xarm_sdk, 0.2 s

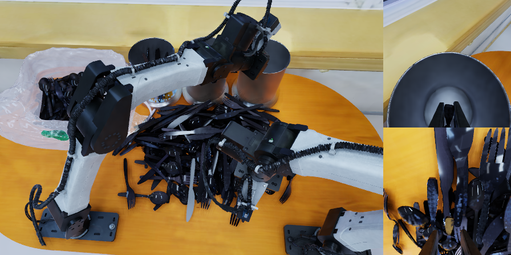R 137 -132 52, 17 -5 -98, 33 95 0, 25. L 440 -145 159, 59 -62 -53, -72 -69 0, 11. Camera -97 -1 711, 48 5 -87, 7 -100 -2
right.set_servo_cartesian([137.3, -132.1, 52.0, 179.8, 10.0, 160.9])
right.set_gripper_position(224)
left.set_servo_cartesian([440.1, -145.4, 159.5, 179.9, -58.3, -46.2])
left.set_gripper_position(98)

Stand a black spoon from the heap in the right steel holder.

right.set_servo_cartesian([138.3, -131.0, 44.2, 179.8, 9.7, 160.8])
right.set_gripper_position(233)
left.set_servo_cartesian([439.6, -145.1, 186.9, 179.6, -64.0, -45.9])
left.set_gripper_position(74)
